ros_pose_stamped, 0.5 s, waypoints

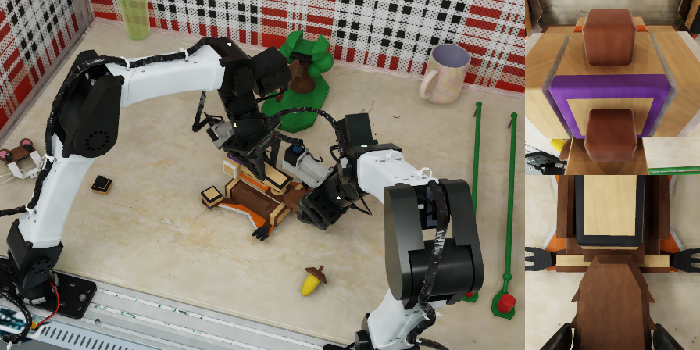R 261 -132 70, 19 46 -87, 93 -37 0, 60. L 300 -31 99, -15 -36 -92, 93 -37 -1, 31. Camera -397 -216 952, 62 17 -77, 27 -96 0
right_pose: {position: {x: 0.2615, y: -0.1317, z: 0.0696}, orientation: {x: -0.800, y: -0.541, z: -0.215, w: 0.144}}
right_gripper: {position: 0.0602}
left_pose: {position: {x: 0.2997, y: -0.0305, z: 0.0991}, orientation: {x: 0.811, y: 0.550, z: -0.165, w: 0.108}}
left_gripper: {position: 0.0310}

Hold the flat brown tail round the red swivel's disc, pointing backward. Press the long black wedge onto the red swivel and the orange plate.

right_pose: {position: {x: 0.2617, y: -0.1316, z: 0.0698}, orientation: {x: -0.800, y: -0.541, z: -0.216, w: 0.144}}
right_gripper: {position: 0.0194}
left_pose: {position: {x: 0.3019, y: -0.0308, z: 0.1030}, orientation: {x: 0.811, y: 0.551, z: -0.163, w: 0.111}}
left_gripper: {position: 0.0000}
